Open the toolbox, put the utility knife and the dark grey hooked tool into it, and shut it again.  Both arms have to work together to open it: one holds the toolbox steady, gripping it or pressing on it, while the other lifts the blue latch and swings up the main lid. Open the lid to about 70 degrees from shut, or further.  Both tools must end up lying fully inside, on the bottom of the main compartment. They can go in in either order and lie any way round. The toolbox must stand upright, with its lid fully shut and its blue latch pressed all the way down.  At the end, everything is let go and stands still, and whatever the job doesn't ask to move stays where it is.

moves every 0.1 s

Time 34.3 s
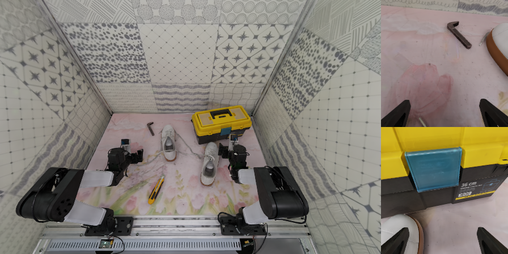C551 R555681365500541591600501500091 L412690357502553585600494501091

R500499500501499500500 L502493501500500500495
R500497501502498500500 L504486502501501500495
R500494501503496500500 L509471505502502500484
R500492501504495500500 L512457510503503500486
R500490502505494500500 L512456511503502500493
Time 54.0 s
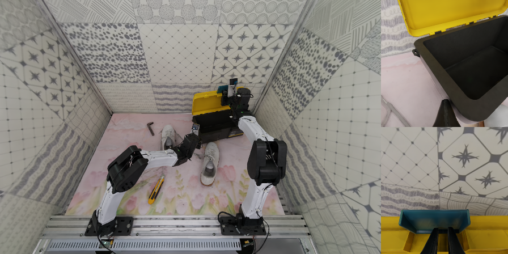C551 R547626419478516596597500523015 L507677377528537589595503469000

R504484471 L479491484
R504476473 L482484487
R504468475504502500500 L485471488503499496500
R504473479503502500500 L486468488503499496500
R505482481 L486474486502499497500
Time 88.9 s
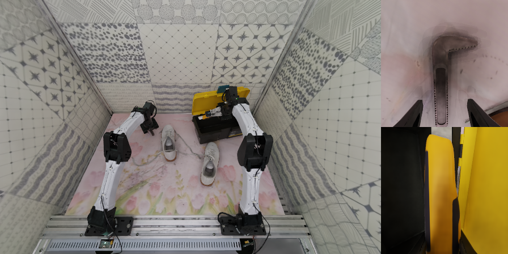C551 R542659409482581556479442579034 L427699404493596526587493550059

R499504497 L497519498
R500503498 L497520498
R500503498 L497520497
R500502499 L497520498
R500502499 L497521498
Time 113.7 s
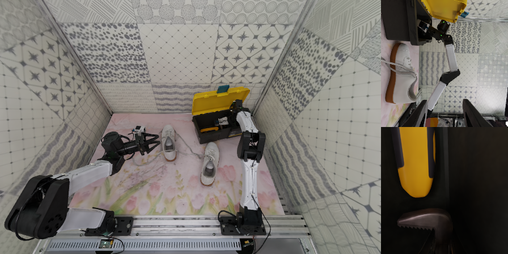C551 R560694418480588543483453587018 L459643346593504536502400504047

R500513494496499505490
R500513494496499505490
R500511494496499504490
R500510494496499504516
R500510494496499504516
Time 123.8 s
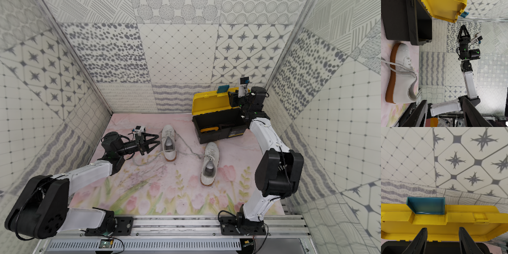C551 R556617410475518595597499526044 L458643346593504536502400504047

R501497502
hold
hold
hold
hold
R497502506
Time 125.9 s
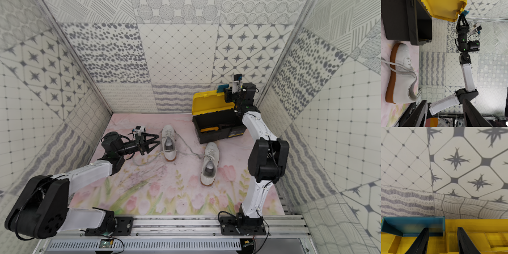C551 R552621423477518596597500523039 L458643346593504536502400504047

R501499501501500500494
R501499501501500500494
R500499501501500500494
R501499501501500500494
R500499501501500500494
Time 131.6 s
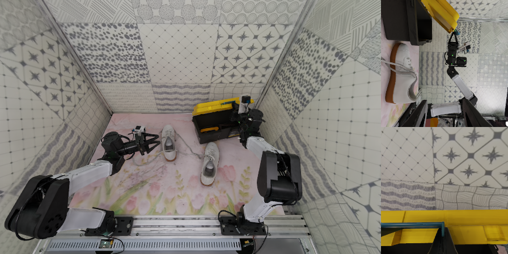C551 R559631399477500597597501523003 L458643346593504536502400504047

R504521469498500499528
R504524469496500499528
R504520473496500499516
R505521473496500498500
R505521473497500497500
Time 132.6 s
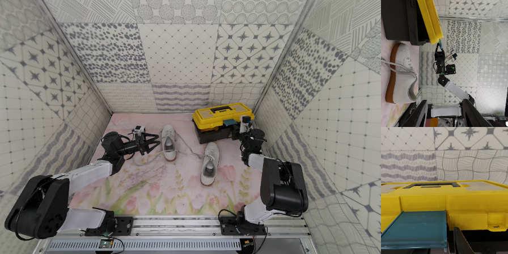C551 R562654383477514596597503523030 L458643346593504536502400504047

R502523483496500496500
R503528484495500496500
R502533485493500496500
R501534489492500495500
R501536491490500496500
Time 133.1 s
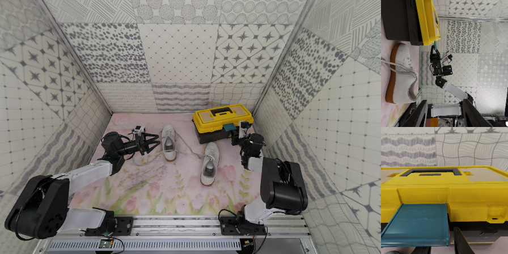C551 R563663379477521595597501523030 L458643346593504536502400504047

R502531486490500496500
R504527479490500497500
R504517467488501497500
R503504458488500497500
R494483462488500496500
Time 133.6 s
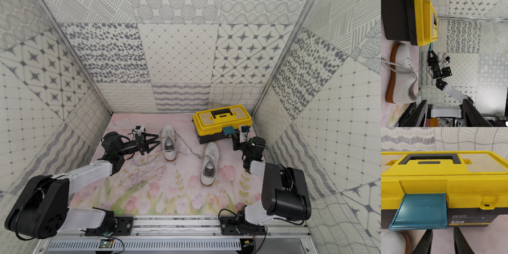C551 R565665372479529593597500522030 L458643346593504536502400504047

R486478469485499496500
R481487485480500497500
R480493498477501497500
R485509506476502496500
R491523508476503496500
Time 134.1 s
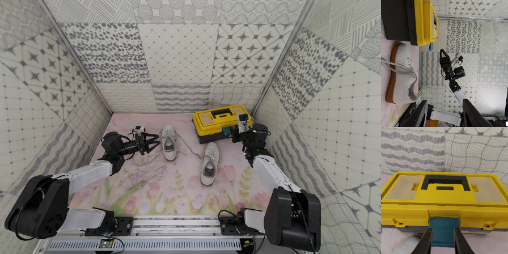C551 R557648374476537590596499526030 L458643346593504536502400504047

R497541505478504496500
R500549500481504497500
R502545494486503497500
R502536492490502497500
R501534492492502497500
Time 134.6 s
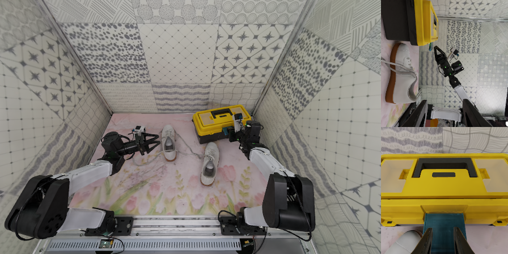C551 R556658377479550584597501524030 L458643346593504536502400504047

R500536492493501497500
R499537496494501497500
R499534500495501497500
R499526499496501497500
R499522500497501498500
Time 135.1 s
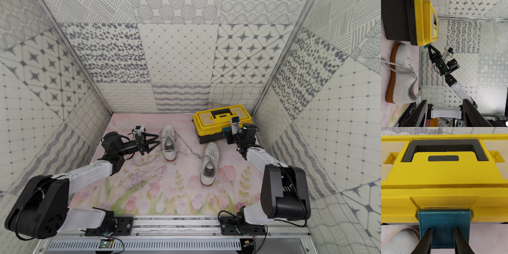C551 R556667378480554582597501523030 L458643346593504536502400504047

R499519501498501498500
R499518500497501498500
R498518500496501498500
R498515500497501498500
R498513502497501498500
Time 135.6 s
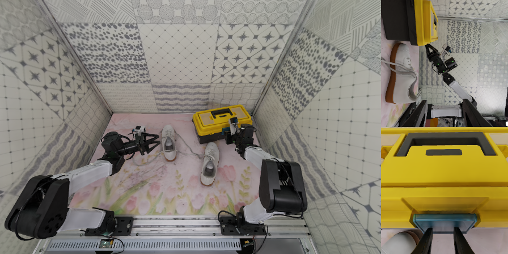C551 R555671380480554581597501524030 L458643346593504536502400504047

R499510503498501498500
R498508505
R498506504
R498505503
R498505500
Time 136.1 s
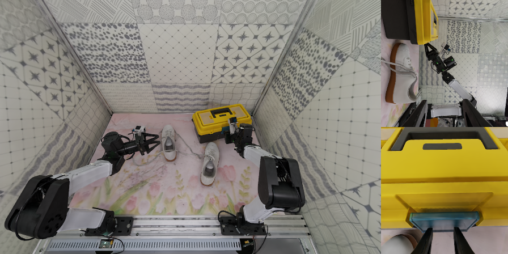C551 R555672382480555581597501523030 L458643346593504536502400504047

R498504499
R498505499
R498504499
R498505499
R498504499
R498505499
R498504499
R498504499
R498504499
R498505499
R498504499
R498504499
R498504499
R498504499
R498504499
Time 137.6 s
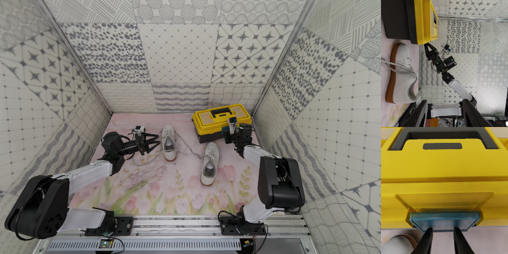C551 R555672382481555581597500523030 L458643346593504536502400504047

R498504499
R499504499
R499503499
R500503499
R500502499
R500502499
R500502499
R500502499
R501499493
R503495488
R505489478
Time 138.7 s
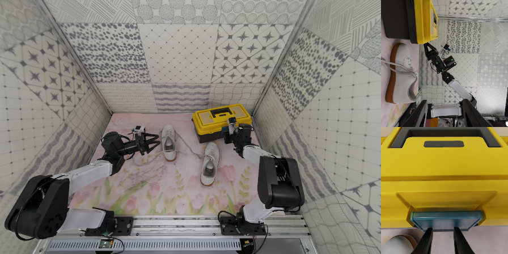C551 R554672382481555581597499523030 L458643346593504536502400504047

R507483468
R508481464
R508484466
R506495471496499500500
R504503474494499501500
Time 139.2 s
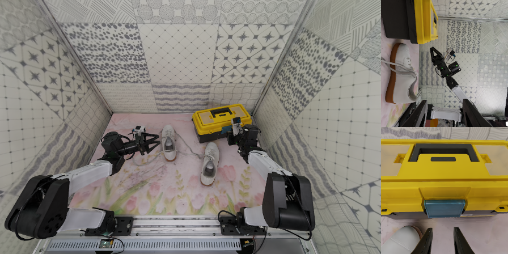C551 R556663374482552584597498522030 L458643346593504536502400504047

R502508479494499501500
R502508483495499501500
R501507485496499500500
R501506487497499500500
R501505487497499500500
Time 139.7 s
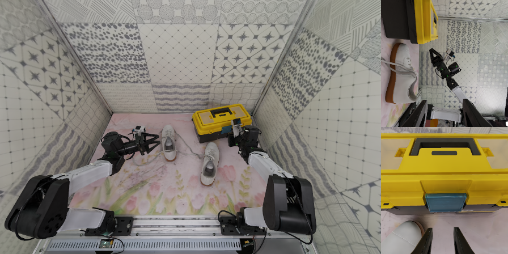C551 R556664373482554582597499522030 L458643346593504536502400504047

R502504488
R502504488
R502503488
R502503488
R502503488
R501503488
R502503488
R501502490
R501503492
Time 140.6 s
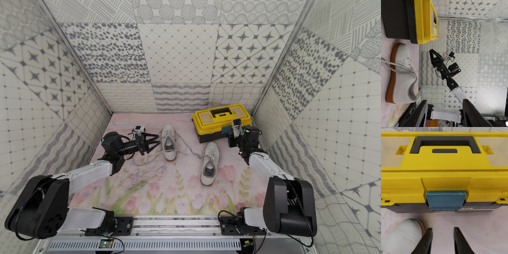C551 R557664371482555582597499523030 L458643346593504536502400504047

R501504492
R501503493
R501503493
R501503493
R501503493
R501503493
R501503494
R500501495
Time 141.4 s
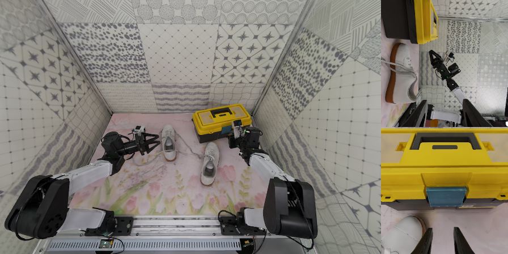C551 R557665370481556581597499523030 L458643346593504536502400504047

R500501498
hold
hold
hold
hold
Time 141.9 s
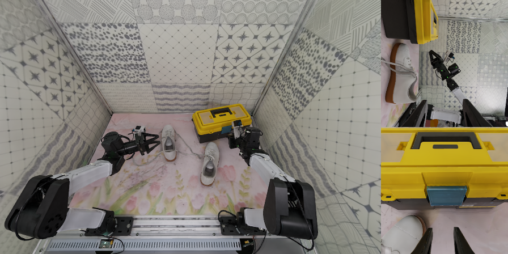C551 R557665370481556581597499523030 L458643346593504536502400504047

hold
hold
hold
hold
hold
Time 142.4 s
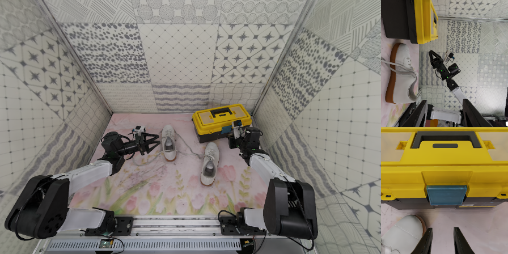C551 R557665370481556581597500523030 L458643346593504536502400504047

hold
hold
hold
hold
hold
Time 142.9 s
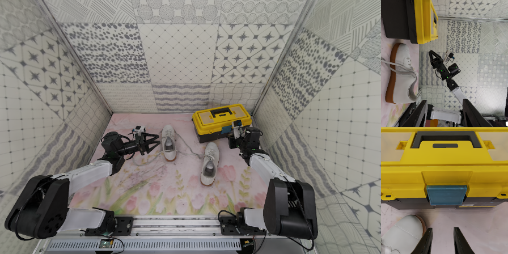C551 R557665370481556581597500523030 L458643346593504536502400504047

done
